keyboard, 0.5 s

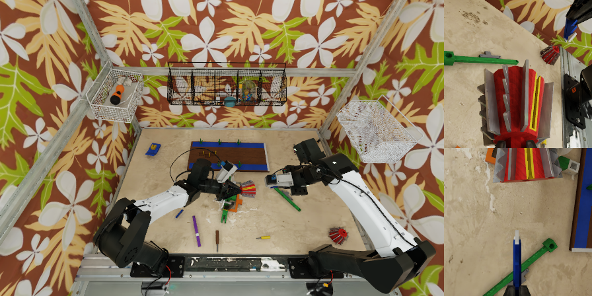R 229 649 344, -36 91 21, -8 -26 96, 4. L 70 710 357, 94 34 4, 22 -51 -83, 16. Camera 874, 1 78 63, 100 -1 0

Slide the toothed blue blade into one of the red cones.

R> a15 f2 x4 L> x16
